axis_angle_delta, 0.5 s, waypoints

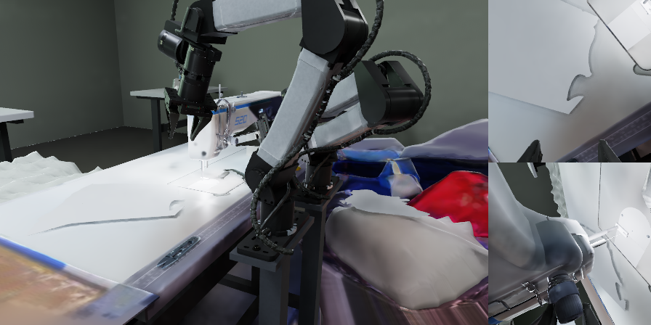R 220 -128 124, 87 41 -27, -36 14 -92, 22. L 244 91 176, 35 -6 -93, -61 -77 -18, 46. Camera -224 713 332, 44 -86 -27, -89 -46 1

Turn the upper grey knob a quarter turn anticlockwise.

right position: -0.8 0.1 0.0; rotation: 0.83 0.38 0.40 2.9; gripper: 3.8
left gripper: 4.6
